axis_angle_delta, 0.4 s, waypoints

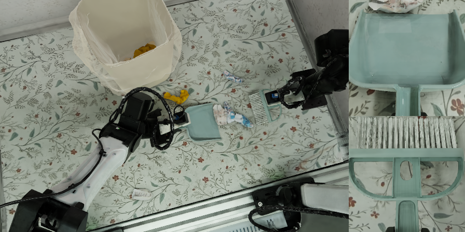R 282 -373 107, 3 4 -100, 100 -2 3, 18. L 289 -25 36, -3 -72 -69, -100 3 1, 16. Camera 180 12 741, 20 -6 -98, -24 -97 1

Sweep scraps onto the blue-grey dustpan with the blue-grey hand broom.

right position: -0.3 -0.1 -0.5; rotation: -0.08 0.79 -0.61 2.0; gripper: 0.0
left position: 0.2 -0.1 0.2; rotation: -0.80 -0.60 -0.01 0.7; gripper: 0.0
